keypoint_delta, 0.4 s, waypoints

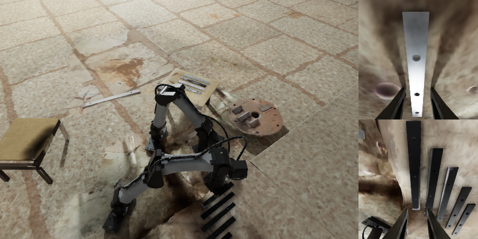R 153 951 475, 0 100 -2, 60 -2 -80, 33. L 124 1099 765, -1 100 1, -91 -1 -40, 42. Camera 1112, 0 72 69, 100 0 0

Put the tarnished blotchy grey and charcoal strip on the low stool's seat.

R490472501512501507518498500 L501504500496500497504499501
